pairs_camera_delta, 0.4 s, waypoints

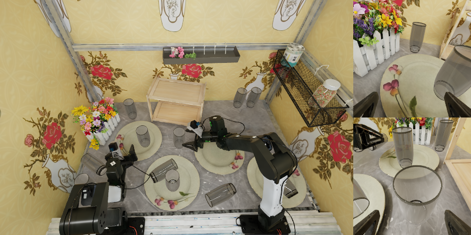R 51 107 928, -91 10 41, 22 -73 64, 90. L -269 158 890, -11 -61 79, 98 -21 -2, 91. Camera 887, -1 -64 -77

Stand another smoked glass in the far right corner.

R: position x=-40 y=-4 z=+21 rotation rx=+1.4 ry=+0.6 rz=+1.4 grip=+1 | L: position x=+0 y=+0 z=+0
